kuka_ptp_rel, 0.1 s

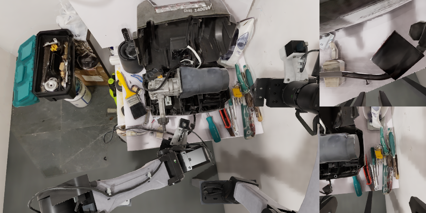R joints -14 77 100 -84 -7 -11, 280 -275 308, 48 1 -88, -1 -100 -2, 92. L joints -70 89 51 -34 -25 -49, 178 -38 55, 50 -10 -86, -28 -96 -5, 18. Camera 79 28 817, 30 -1 -96, -2 -100 1

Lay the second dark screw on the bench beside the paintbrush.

L: PTP_REL {A1 0.53, A2 -0.06, A3 0.02, A4 0.15, A5 0.68, A6 -0.37}
L: GRIP(16.5)
